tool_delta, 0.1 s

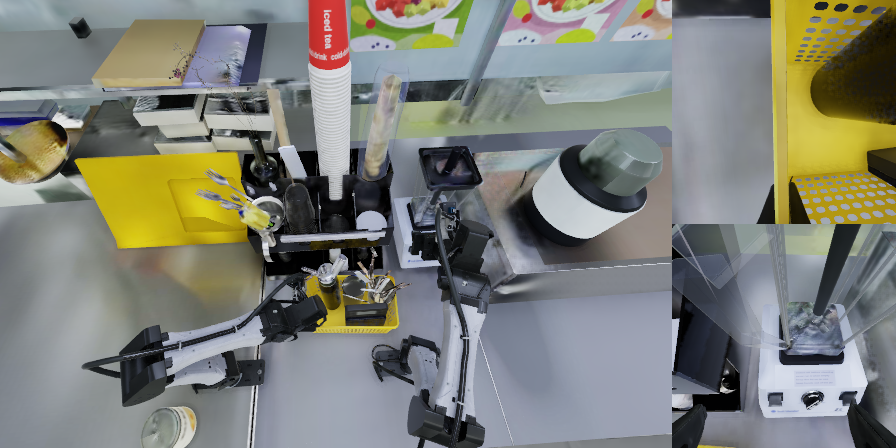R 251 656 379, -3 56 83, 100 -1 4, 92. L -99 878 218, 16 92 36, 99 -16 -3, 5. Camera 974, -1 85 53, 100 1 0

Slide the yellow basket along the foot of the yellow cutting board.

R500500500 L492455491498501501495
